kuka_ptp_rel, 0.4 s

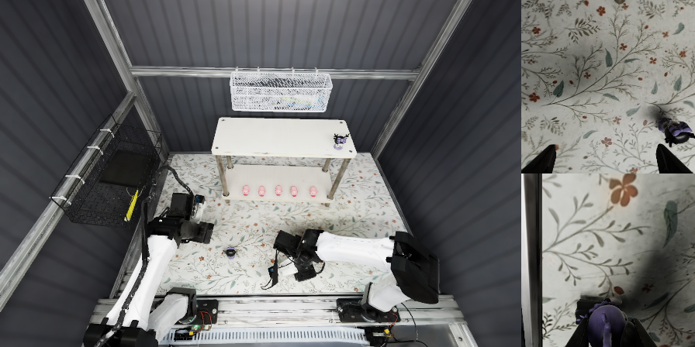R joints 62 91 54 -53 1 -43, 121 -80 36, -1 -1 -100, 97 25 -1, 34. L joints -6 58 50 -57 3 7, 231 277 143, 41 -9 -91, -22 -98 0, 82. Camera -118 70 885, 64 -1 -77, -1 -100 1

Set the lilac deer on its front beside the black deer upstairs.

R: PTP_REL {A1 -0.17, A2 0.22, A3 0.31, A4 -0.38, A5 -0.25, A6 34.95}
R: GRIP(27.5)
L: GRIP(82.0)
